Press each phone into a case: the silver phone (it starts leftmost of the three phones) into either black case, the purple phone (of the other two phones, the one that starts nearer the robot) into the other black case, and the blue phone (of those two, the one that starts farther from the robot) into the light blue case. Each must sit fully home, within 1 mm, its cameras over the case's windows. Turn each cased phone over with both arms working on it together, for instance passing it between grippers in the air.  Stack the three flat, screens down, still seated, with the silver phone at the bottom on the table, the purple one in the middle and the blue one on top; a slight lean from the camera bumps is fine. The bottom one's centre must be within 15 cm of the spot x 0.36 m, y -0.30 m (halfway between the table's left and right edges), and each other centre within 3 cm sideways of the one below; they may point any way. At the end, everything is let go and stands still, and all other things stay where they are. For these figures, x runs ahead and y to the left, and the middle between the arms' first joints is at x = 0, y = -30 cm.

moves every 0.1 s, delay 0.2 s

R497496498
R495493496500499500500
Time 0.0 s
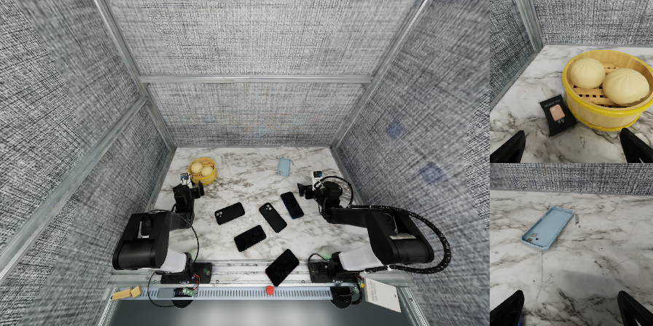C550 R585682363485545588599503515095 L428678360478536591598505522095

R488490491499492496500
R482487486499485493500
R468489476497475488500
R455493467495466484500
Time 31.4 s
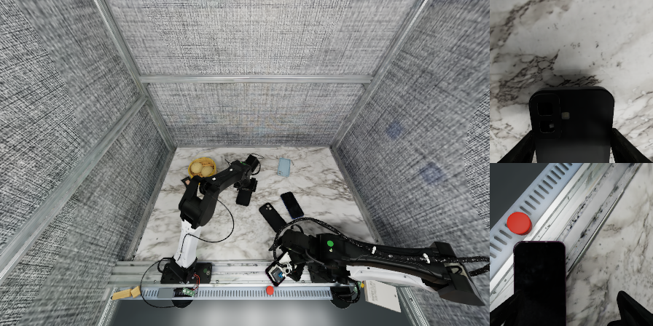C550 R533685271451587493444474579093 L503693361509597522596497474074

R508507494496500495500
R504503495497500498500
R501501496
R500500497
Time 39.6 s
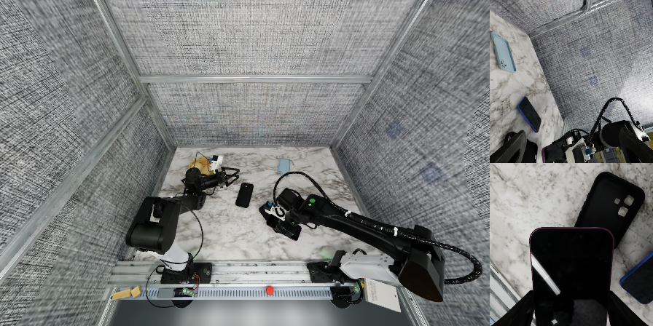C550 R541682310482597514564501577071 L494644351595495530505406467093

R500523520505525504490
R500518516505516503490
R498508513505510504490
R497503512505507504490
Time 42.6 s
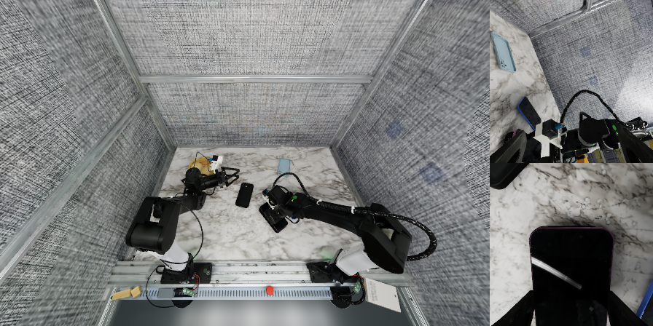C550 R535693324482595525583500556071 L494644351595495530505406467093

hold
hold
hold
R499501499
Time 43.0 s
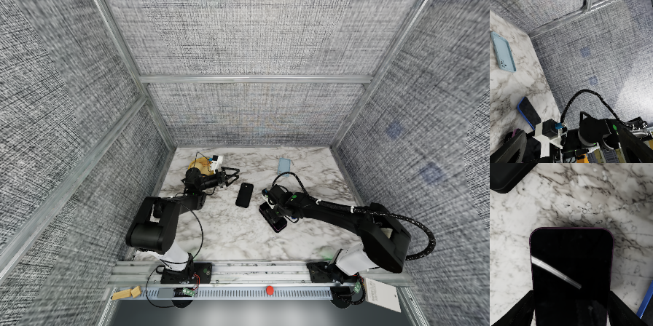C550 R535693325482595525582501557071 L494644351595495530505406467093

R498502498
R498502498
R499502498
R500501498
R500501498
R500501497
R500501497
R500501498
R501501498
R501501499
R501501499
R501501499
hold
R501501499
R500502498499500499490
R500502496
R500502496
R500502497
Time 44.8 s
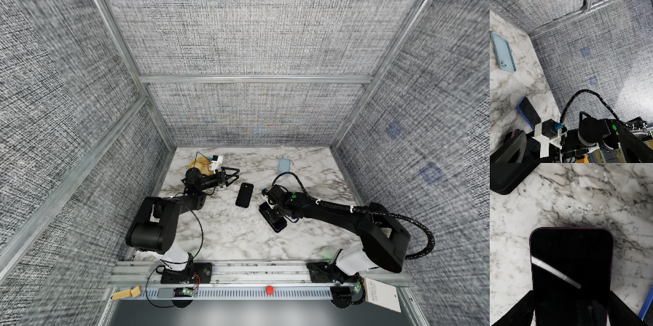C550 R534693325482595525582501557071 L494644351595495530505406467093

R501502497
R501502497
R501502498
R501502498
R502502498
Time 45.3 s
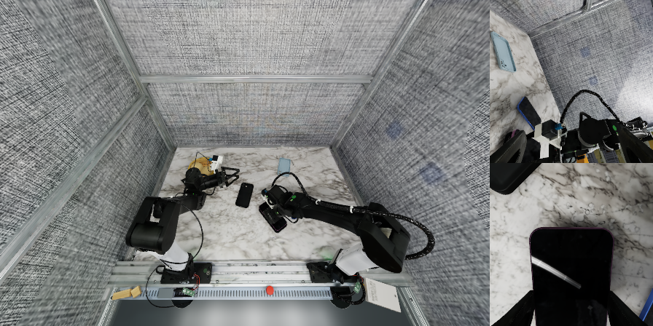C550 R534693324482595525582501557071 L494644351595495530505406467093

R501501499
hold
hold
hold
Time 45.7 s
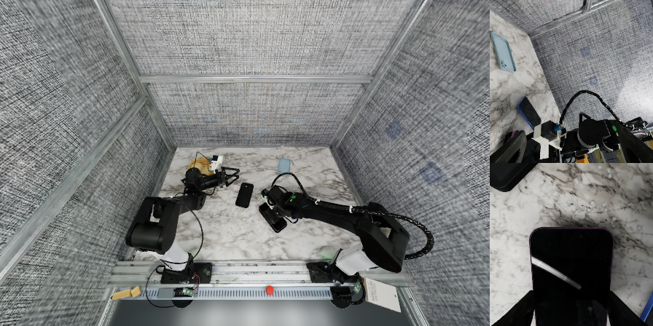C550 R534694324482595524582501557071 L494644351595495530505406467093

R501501500
R501503500499499499490
R502506499
R502509498498499498490
R502508498498500498490
R502508498
R501506499499499499490
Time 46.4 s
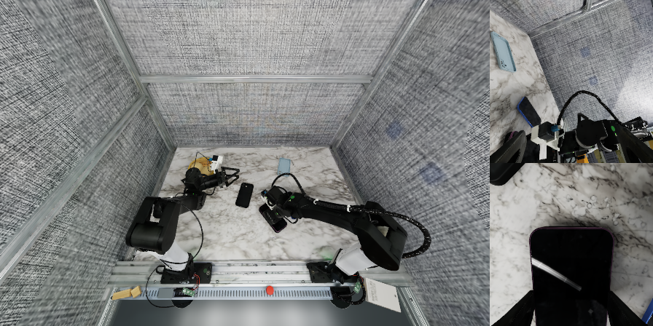C550 R535696323484596522582500557071 L494644351595495530505406467093

R501504499
R501503500500499499519
R501502500500499500519
R500498501501500500516
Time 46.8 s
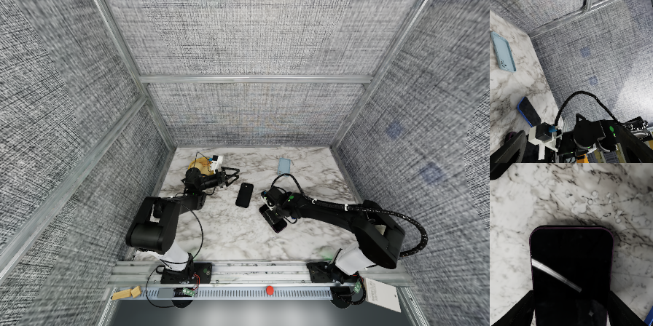C550 R535696323485596522582500557073 L494644351595495530505406467093

R499495501501500501500
R498488503503500503500
R497481504505499505500
R500478499507499507500
R504479493509499509500
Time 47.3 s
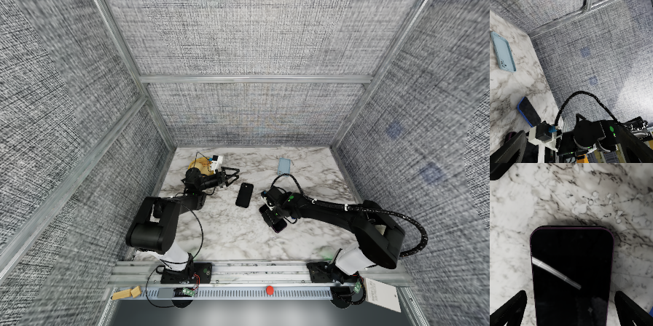C550 R535695323484596523582500557089 L494644351595495530505406467093

R505487492507500507460
R502492496504500504460
R498496502503500502476
R498499503
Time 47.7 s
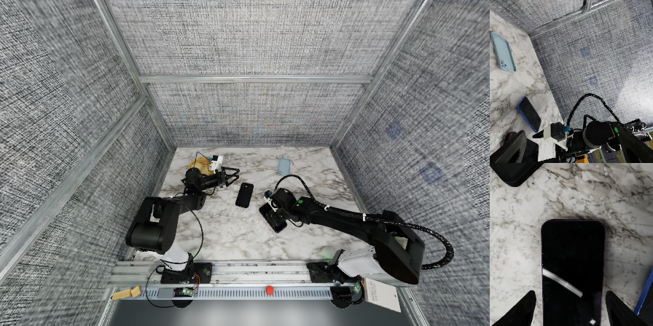C550 R536691321477593528582502558049 L494644351595495530505406467093

R500503502500500500500
R501508501499500499500
R503513499498500497500
R503516498497500496500
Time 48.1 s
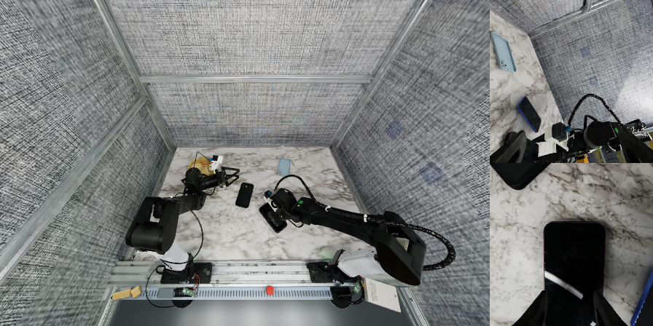C550 R536691321477593528582502558047 L494644351595495530505406467093

R505517497496500496500
R506518495496500495500
R508518493496500495500
R510519491495500495500
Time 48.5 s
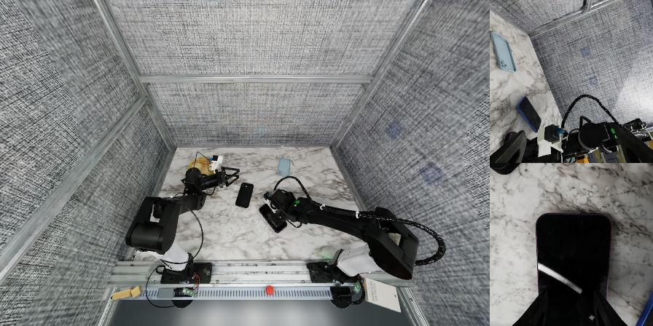C550 R537695320481595525582501558047 L494644351595495530505406467093

R514523487493500493500
R517528483491500492500
R518528482491500491500
R520531479490500490500
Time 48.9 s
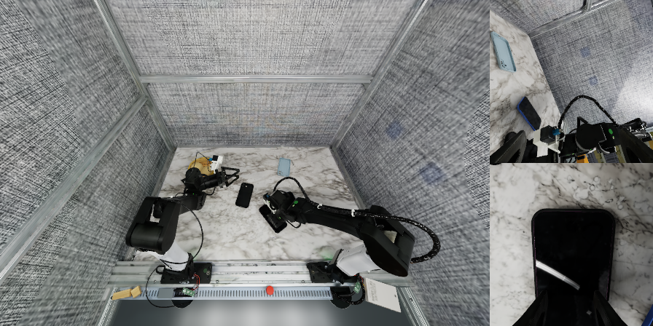C550 R537697320482595524582501558047 L494644351595495530505406467093

R520530479490500491500
R520530480489500491500
R520530480489500491500
R521530480489500491500
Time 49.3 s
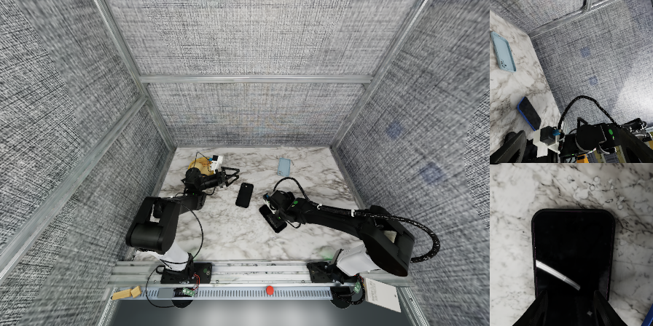C550 R537697320483595525582500558047 L494644351595495530505406467093

R514518487493500494500
R507508495497500498500
R502494500501500502500
R496479505505500506500
R495473505507500508500
R494468506508500509500
R497479504505500506540
R500492502502500503540
R501499501500500501528
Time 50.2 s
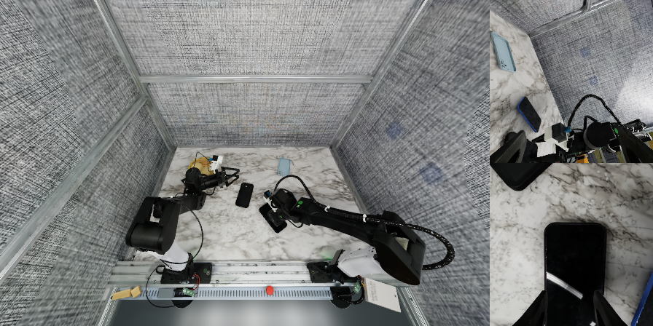C550 R535689322476592531582502558065 L494644351595495530505406467093

R501499500500500501508
hold
hold
hold
